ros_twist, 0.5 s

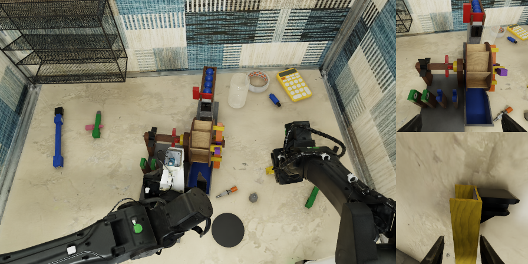R 322 -302 35, 30 4 -95, -95 -10 -30, 43. L 251 -6 204, 81 -14 -56, -17 -98 0, 94. Camera 19 -46 827, 49 -2 -87, -5 -100 -1

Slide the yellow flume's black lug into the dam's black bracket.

right_twist: {linear: {x: -0.002, y: 0.000, z: 0.000}, angular: {x: 0.00, y: 0.01, z: 0.00}}
right_gripper: {position: 0.043}
left_twist: {linear: {x: 0.000, y: 0.000, z: 0.000}, angular: {x: 0.00, y: 0.00, z: 0.00}}
left_gripper: {position: 0.094}
